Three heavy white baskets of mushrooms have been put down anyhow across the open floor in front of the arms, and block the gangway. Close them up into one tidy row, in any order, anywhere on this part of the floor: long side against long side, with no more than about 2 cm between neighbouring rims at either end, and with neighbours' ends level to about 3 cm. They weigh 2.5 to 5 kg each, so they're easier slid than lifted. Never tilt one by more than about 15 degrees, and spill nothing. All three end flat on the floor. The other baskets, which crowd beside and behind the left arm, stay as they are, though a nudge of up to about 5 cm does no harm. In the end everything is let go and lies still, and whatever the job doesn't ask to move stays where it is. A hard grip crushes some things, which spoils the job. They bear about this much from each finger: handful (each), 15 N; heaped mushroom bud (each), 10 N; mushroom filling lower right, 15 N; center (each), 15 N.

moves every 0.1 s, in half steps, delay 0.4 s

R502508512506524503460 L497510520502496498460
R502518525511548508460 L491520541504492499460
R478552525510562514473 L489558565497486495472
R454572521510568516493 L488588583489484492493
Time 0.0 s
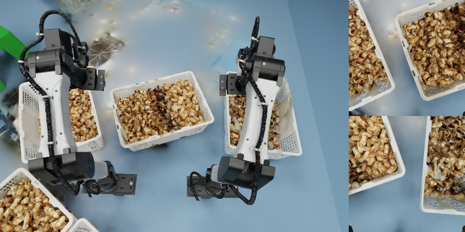C561 R557645359502590544600498499094 L430645362500589546600501498094

R437586516507570517500 L489612591483484491500
R436590520509574518500 L490616594483484491500
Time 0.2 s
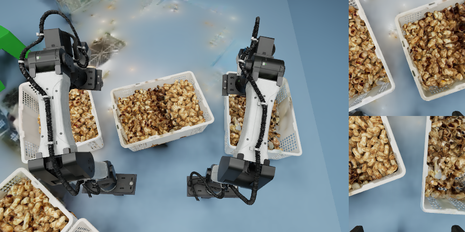C561 R556646360503590543600500495066 L430645362500589546600500499066

R439594524509578518500 L491616590483482491500
R441598525509580518500 L491614588483482491500
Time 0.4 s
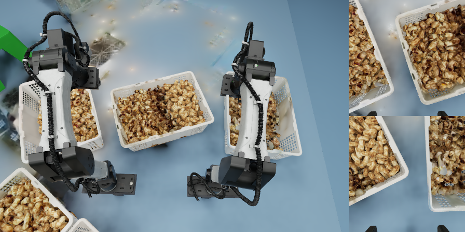C561 R553653361504591541598503483051 L429650366501590543600499501051

R441602527509580520500 L492618584483482493500
R440612529505578519500 L493620580481482493500
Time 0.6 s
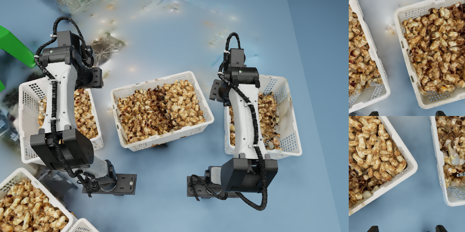C561 R546662360506593537595506470049 L428661373502593536600496505049

R440618529503578519500 L495618578481482493500
R440618529503576519500 L495614580483482493500
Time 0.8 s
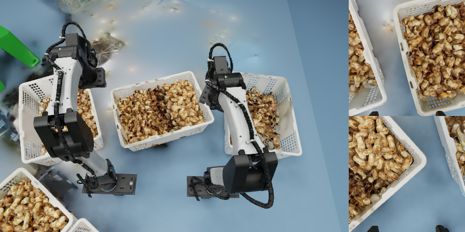C561 R540671360507593535589509456049 L428671379503595530599494509049

R446622521501572516500 L493610580485482493500
R453626514498568514500 L496614574485484493500
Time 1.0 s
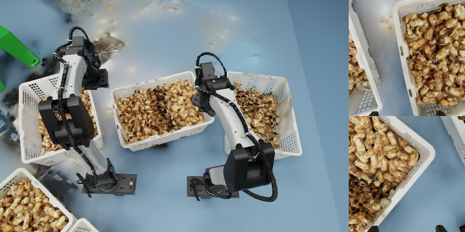C561 R534680361509594532581512442049 L427682384504597522599492514049

R468618507494558509500 L498608560485486493500
R480610501493550505500 L499602544485488493500
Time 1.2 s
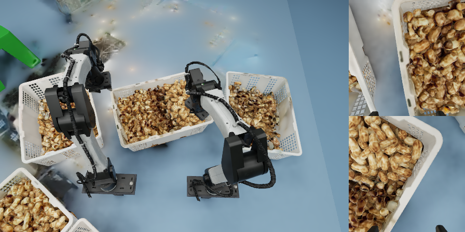C561 R528691362509596528570514429049 L426693389506599514598491518049

R491582494493538503500 L502574527489490494500
R498560489494528501500 L503552517493492495500
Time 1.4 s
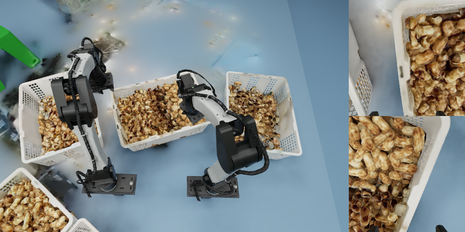C561 R523701363510597524557514419049 L425703395507599509597491523049

R500534490496516499500 L504524511497494495500
R502520488496510499500 L504508511
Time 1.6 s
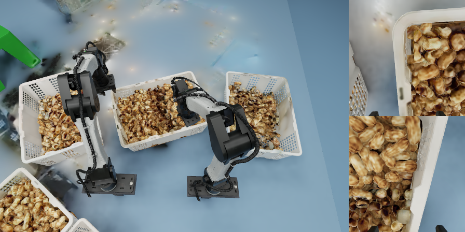C561 R521711363511597519546512412049 L425713400508600504596491526049

R502514486496506499500 L505502509
R505512483494504497500 L505502507
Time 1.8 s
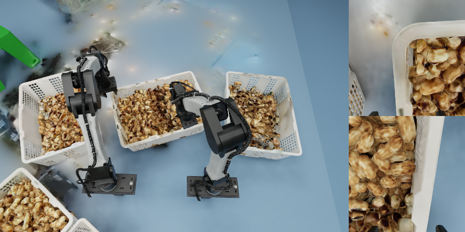C561 R520717363512598517538512408049 L424720401508600501596492528049

R505512481492502497500 L505504505
R505512481492502497500 L506504501
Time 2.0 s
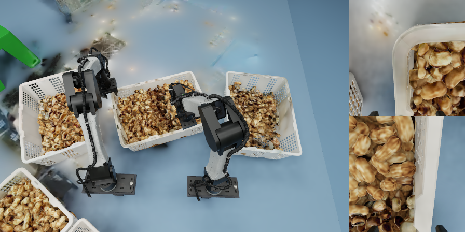C561 R520719364512598518534513407049 L424722402508600501595492529049

R505510483492502497500 L507504497
R505508485492500497500 L505502495
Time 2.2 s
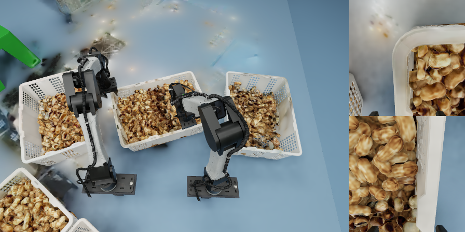C561 R520719364511598518533514407049 L424721402508600501595492529049

R504504488 L505502497
R504502490 L503500494
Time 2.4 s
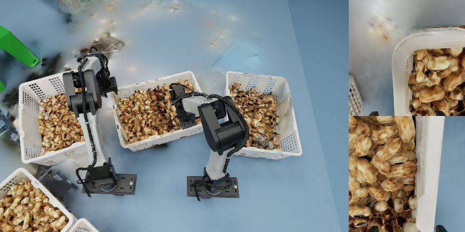C561 R520719364511598518532514406049 L424721403509600502595491530049

R504502490 L501500494
R503502492 L501500494
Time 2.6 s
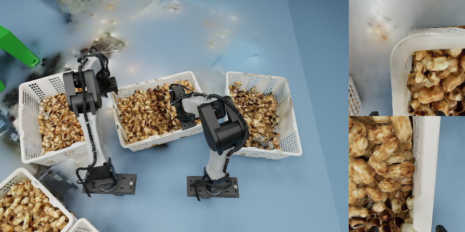C561 R520720363512598517532513406049 L425722403509600502595491530049

R503500494 L501500494
L501500494
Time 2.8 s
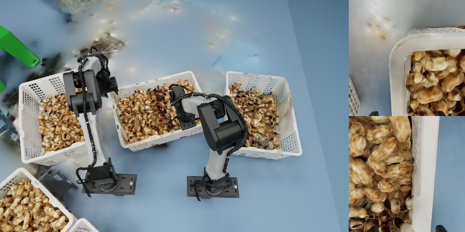C561 R520720363512598517532512406049 L425722403510599502595490531049

L501500494
L501500496
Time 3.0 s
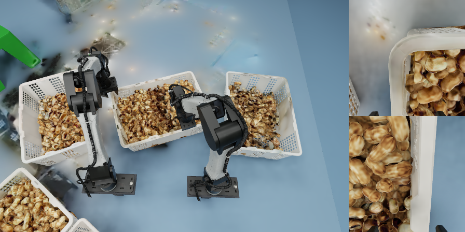C561 R520721363512598516532511406049 L425722403510599502595490531049

hold
hold
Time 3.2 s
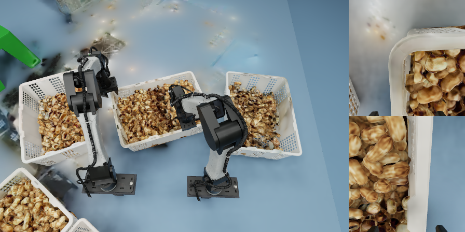C561 R520721362513598515532510406049 L425722403510599502595490531049

hold
hold
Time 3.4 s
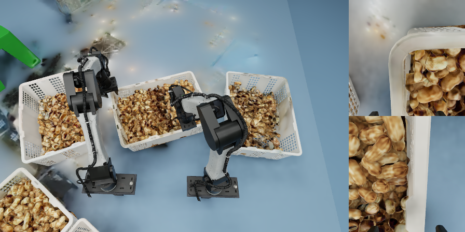C561 R520721362513598514532510406049 L425722403510599501595490531049

hold
R497518506504500503500 L496518501504502503500
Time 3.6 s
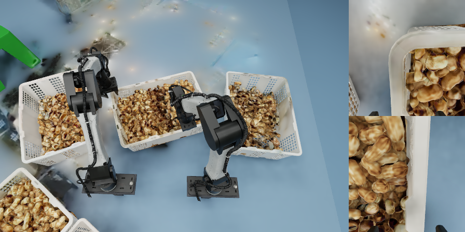C561 R520721362513598514532510406049 L425722403510599501595490531049

R497538508508500503500 L490538500506500503500
R497556504506500503500 L492560497504500503500
R498564502506500503500 L493574493502500502500
R497556506506500503500 L497572495500502500500
R497548506506500503500 L497564495
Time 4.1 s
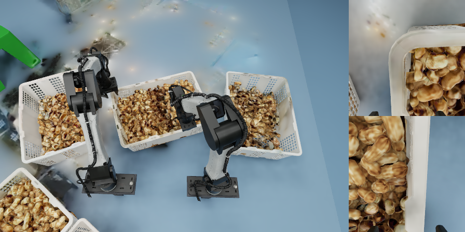C561 R520722362513598514532509406049 L425722403510599501595490531049

R491526515510500504500 L495536503
R488506522512500504500 L496512512508502503500
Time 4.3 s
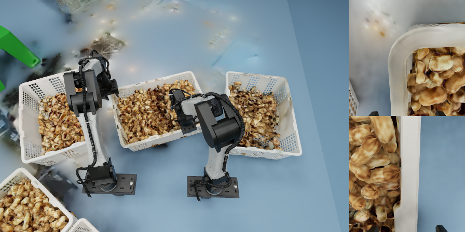C561 R521727360514598512532507406049 L425726401510599500595490531049

R488498524511500506500 L494504513508502503495
R490496521510500504500 L494502513508502503495
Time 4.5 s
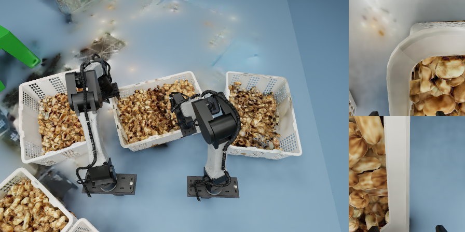C561 R522731358515598510532505406049 L425731400511599498595490531049

R491496519510500504500 L492502511508500503500
R491496519510500504500 L494504511508502503500
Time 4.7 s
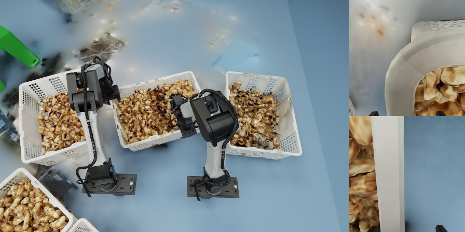C561 R522733358515598510532505406049 L425734399511599497595491531049

R491496519510500504500 L492502511508502503500
R491496519510500504500 L492502511508502503500
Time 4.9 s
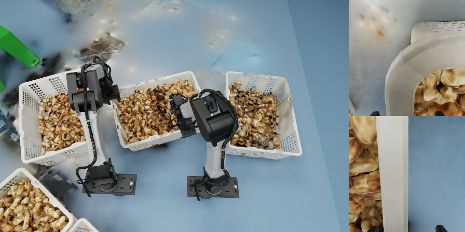C561 R522734358514598511532506406049 L425734400511599497595491531046

R493496517508500503484 L495502507506500501487
R494498511506500503484 L496502501504502501487
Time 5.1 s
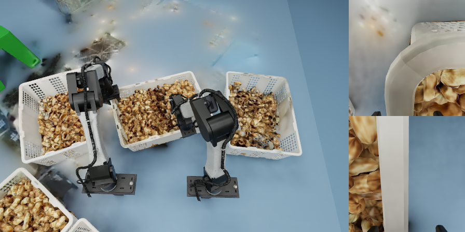C561 R522734358514598511532506406049 L425734400511599498595491531045

R497498508504500501491 L498500500502502502493
R499498504
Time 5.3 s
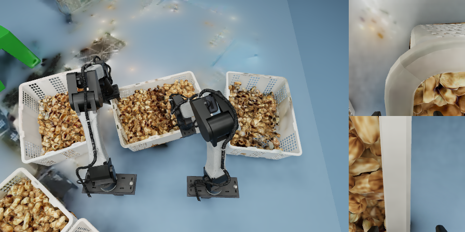C561 R521733359514598512532507406049 L425734401511599499595490531045

L497494504
L498494502
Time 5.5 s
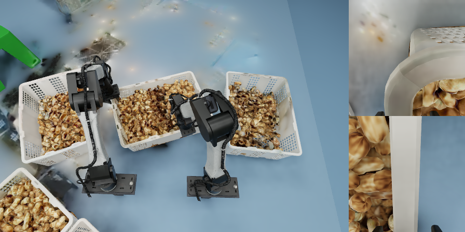C561 R521733360513598513532509406038 L425734401510599500595490531036

R502500500500500500468 L498496500500500500467
R502502498500500500468 L498498500500500500467
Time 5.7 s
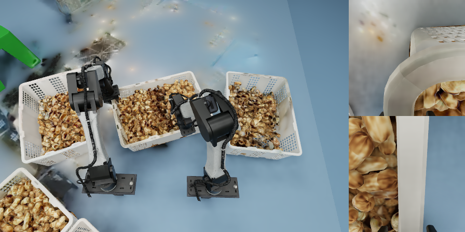C561 R520733361513598515533510406033 L425735401510599500595490530033

R502496502500500500488 L498494502500500500487
R501492506500498500487 L495490503499502504487
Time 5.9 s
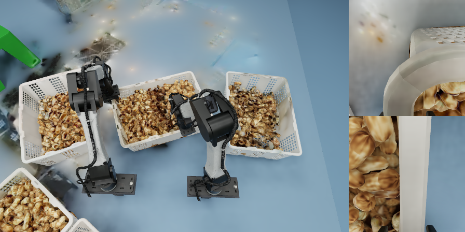C561 R520733361513598515533510406033 L425735401510599500595490530033

R498456536508500503487 L499452528503502505487
R497422566513500506490 L506412552509502506490
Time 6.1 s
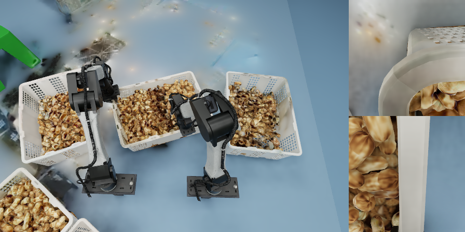C561 R520733361513598515532510406014 L426735401512599501595489530014

R498392585513500508490 L502370561507500507490
R499368601513498508490 L503328567509500510490
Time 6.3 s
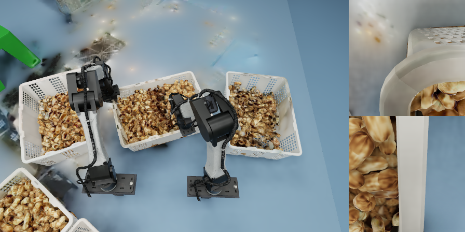C561 R520733361513598515532510406014 L426735401512599501594489531014

R495376603523496508490 L491334551510498512490
R489390602534494506490 L478354533514494513490
R491398614546490502490 L463380502512486514490
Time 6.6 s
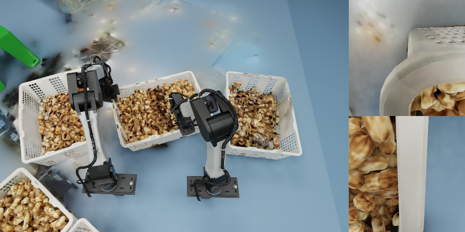C561 R520732361512598513531509405014 L426734402512599498594489531014

R496392633556488503490 L456390483507482517490
R503392638557480501490 L457396464506476515490
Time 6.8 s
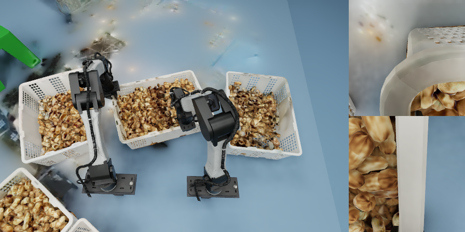C561 R520728363510599508530505405014 L426730405511599495595491530014

R508390643559474502490 L460396451508470515490
R514388660560466502490 L465392433508464515490
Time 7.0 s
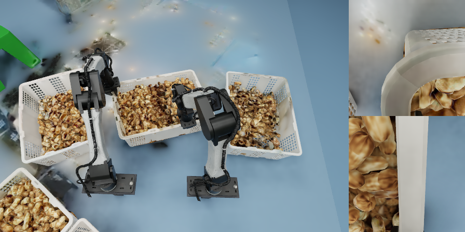C561 R520726364508599506529504404014 L427727407510599496595491530014

R515386675562460504490 L467388421507458517490
R511384686566454505490 L470388412505454517490
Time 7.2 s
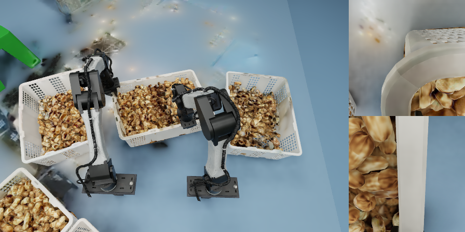C561 R521726364509599506530503405014 L426728406511599495595491531014

R508384696568450507490 L473390406503452519490
R500384703568450507490 L479396405503452519490
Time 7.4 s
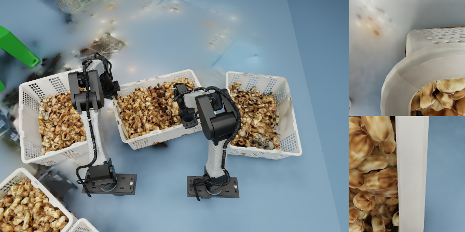C561 R523726365510599506535502406014 L427731401513599494593490535014

R498386705570448508490 L490404405503452517490
R495384710570448506490 L499414407504454515490
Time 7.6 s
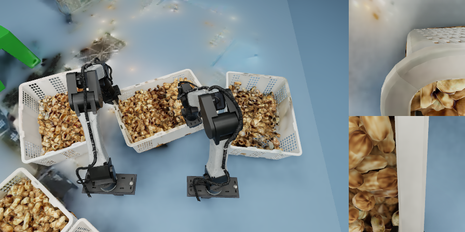C561 R528726366511599505542500409015 L429732394515599494590489543014

R493384710570448506490 L509422408502454514490
R491380711570448506490 L519430412500454512490
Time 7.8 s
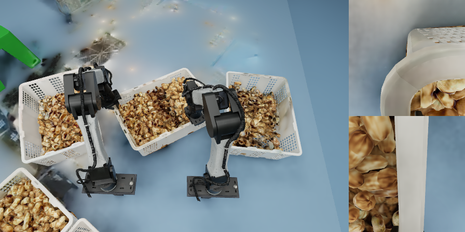C561 R531725369509599506551500414014 L430731387515599494585490552014

R491378711570448506490 L527438413498454510490
R487374713570448506490 L537444415499454508490
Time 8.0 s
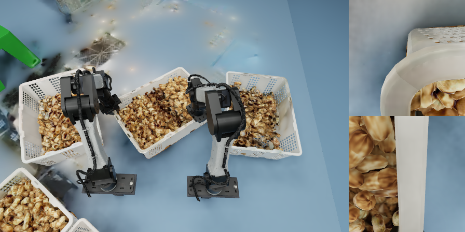C561 R534725372508600506561500420014 L431730379514599495579492561014

R483370712570446506490 L543450416497454506490
R475368711570446508490 L546454417497454506490
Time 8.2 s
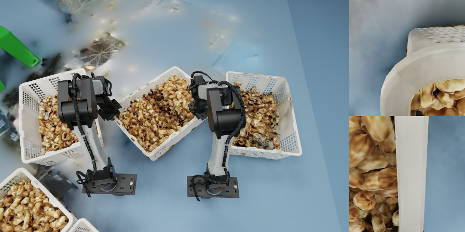C561 R536725376506600507569501428014 L433729371514599496572492569014

R471366708570446508490 L552458420495456503490
R464364705570444508490 L558460422495456503490
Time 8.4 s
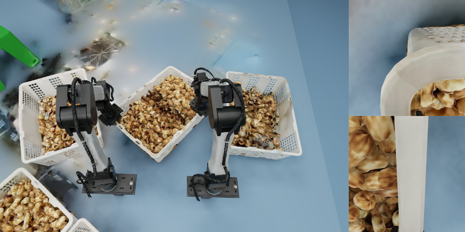C561 R538725380504600508576501435014 L436729365514599498564493577014

R456360701569444510490 L563464425494456501490
R448358698567442511490 L570466431494456499490
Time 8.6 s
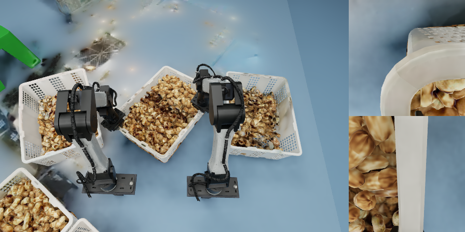C561 R539725386504600508583502444014 L440728359513599499555493583014

R439354695567442511490 L574468435494456497490
R432352687567442513490 L574470446494458497490
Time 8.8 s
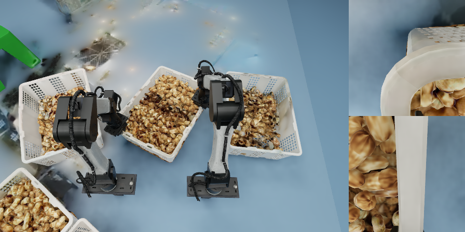C561 R540725391502600509588502453014 L444728353513599501546493589014

R423352678564444515490 L573470451495462495490
R431368657564452519490 L558482459494470499490
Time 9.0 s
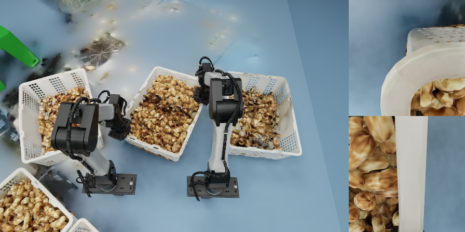C561 R541725396501600509593502463014 L449727348513599502536493593014

R436382637563460523490 L547494463493476503490
R455384620565470523490 L534502481501486506490
